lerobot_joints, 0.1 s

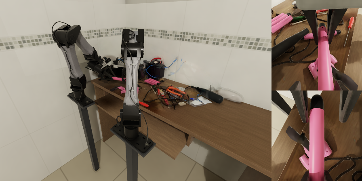R joints 40 118 97 -61 -28 -75, 271 104 95, -23 43 -87, 89 45 -1, 19. L joints 26 83 36 -42 64 91, 241 187 92, 40 -80 -45, -90 -44 -1, 47. Camera -314 -545 490, 64 59 -49, 68 -74 0
{"right_j1.pos": 39.8, "right_j2.pos": 118.2, "right_j3.pos": 96.9, "right_j4.pos": -61.5, "right_j5.pos": -27.8, "right_j6.pos": -75.2, "right_grip.pos": 21, "left_j1.pos": 26.2, "left_j2.pos": 82.6, "left_j3.pos": 35.7, "left_j4.pos": -42.3, "left_j5.pos": 64.0, "left_j6.pos": 90.9, "left_grip.pos": 51}

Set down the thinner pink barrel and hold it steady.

{"right_j1.pos": 39.8, "right_j2.pos": 118.2, "right_j3.pos": 96.9, "right_j4.pos": -61.5, "right_j5.pos": -27.8, "right_j6.pos": -75.2, "right_grip.pos": 7, "left_j1.pos": 25.4, "left_j2.pos": 81.7, "left_j3.pos": 33.9, "left_j4.pos": -40.6, "left_j5.pos": 66.2, "left_j6.pos": 89.0, "left_grip.pos": 50}
